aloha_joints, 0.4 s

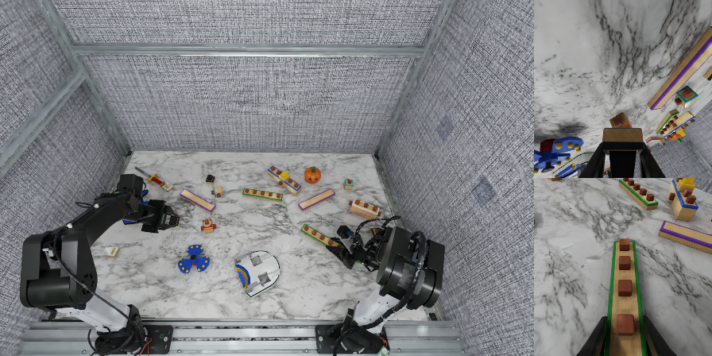R joints -29 95 27 -3 -61 -74, 282 -290 23, 55 69 -46, 81 -59 8, 31. L joints 5 91 58 -40 28 -76, 337 253 83, 30 -45 -84, 91 -14 40, 30. Camera -128 -60 869, 64 -1 -77, 0 -100 1
[0.095, 1.592, 1.018, -0.689, 0.494, -1.325, 0.33, -0.498, 1.657, 0.473, -0.056, -1.070, -1.296, 0.33]

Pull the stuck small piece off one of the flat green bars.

[0.249, 1.843, 1.254, -1.009, 0.436, -1.248, 0.00, -0.499, 1.708, 0.431, -0.036, -1.129, -1.294, 0.00]
